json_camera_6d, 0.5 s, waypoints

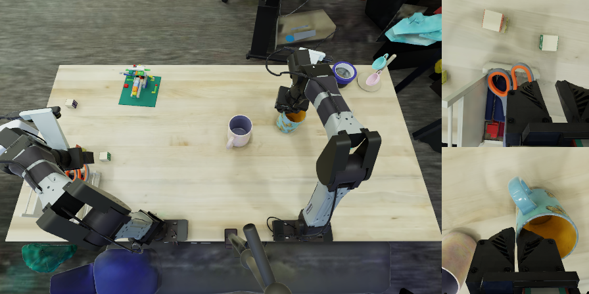R 234 -134 865, -1 17 99, 97 24 -3, 2. L -464 44 770, -6 6 100, 99 -12 7, 24. Camera 863, 0 -36 -93
{"right": {"position": [0.234, -0.134, 0.865], "rotation": [0.244, -0.956, 0.165, 0.970, 0.242, -0.031], "gripper": 0.002}, "left": {"position": [-0.464, 0.044, 0.770], "rotation": [-0.128, -0.990, 0.053, 0.990, -0.124, 0.068], "gripper": 0.024}}

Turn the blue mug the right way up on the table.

{"right": {"position": [0.245, -0.119, 0.872], "rotation": [0.259, -0.948, 0.186, 0.965, 0.244, -0.097], "gripper": 0.000}, "left": {"position": [-0.484, 0.075, 0.779], "rotation": [-0.096, -0.979, 0.182, 0.991, -0.077, 0.110], "gripper": 0.023}}
